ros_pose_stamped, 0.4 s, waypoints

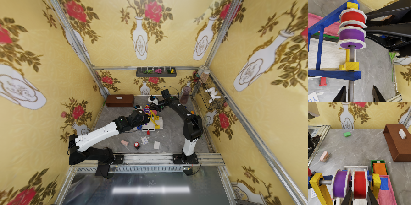R 350 -14 258, -1 90 -44, 100 1 0, 20. L 244 3 260, 61 -47 -64, -1 -81 58, 37. Camera -134 -53 893, 65 0 -76, 0 -100 -1
right_pose: {position: {x: 0.3497, y: -0.0136, z: 0.2577}, orientation: {x: -0.597, y: -0.604, z: -0.371, w: 0.376}}
right_gripper: {position: 0.0197}
left_pose: {position: {x: 0.2440, y: 0.0033, z: 0.2599}, orientation: {x: 0.902, y: 0.092, z: 0.306, w: 0.290}}
left_gripper: {position: 0.0372}

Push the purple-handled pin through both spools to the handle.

right_pose: {position: {x: 0.3495, y: -0.0137, z: 0.2575}, orientation: {x: -0.597, y: -0.604, z: -0.371, w: 0.376}}
right_gripper: {position: 0.0000}
left_pose: {position: {x: 0.2190, y: 0.0103, z: 0.2553}, orientation: {x: 0.902, y: 0.107, z: 0.306, w: 0.283}}
left_gripper: {position: 0.0376}
